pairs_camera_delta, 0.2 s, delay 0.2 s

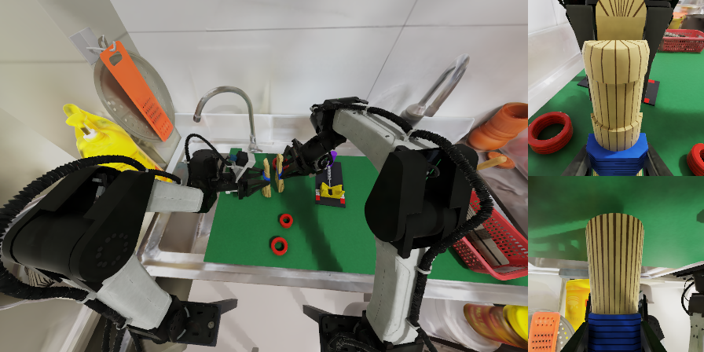R 57 -16 531, -71 50 49, 20 81 -55, 38. L 1 5 541, 97 -10 22, 21 79 -58, 38. Camera 556, -3 -56 -83

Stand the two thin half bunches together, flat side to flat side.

R: position x=-7 y=+13 z=+12 rotation rx=-0.8 ry=-0.2 rz=+0.4 grip=-38 | L: position x=+7 y=+1 z=+6 rotation rx=+1.5 ry=-0.2 rz=+0.2 grip=-38
